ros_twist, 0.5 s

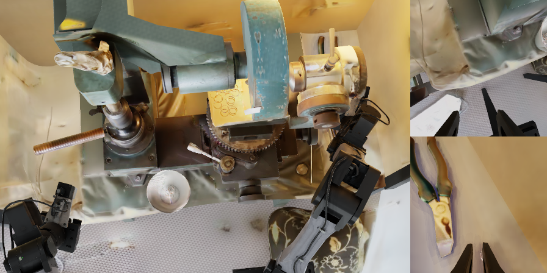R 451 -517 -17, 71 -31 -63, -37 -93 5, 13. L 187 251 160, 38 -14 -91, -35 -94 0, 45. Camera 35 -55 1367, 26 -3 -97, -10 -99 0

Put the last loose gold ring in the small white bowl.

right_twist: {linear: {x: -0.020, y: -0.008, z: -0.011}, angular: {x: 0.09, y: -0.08, z: -0.09}}
right_gripper: {position: 0.027}
left_twist: {linear: {x: 0.000, y: 0.000, z: 0.000}, angular: {x: 0.00, y: 0.00, z: 0.00}}
left_gripper: {position: 0.045}
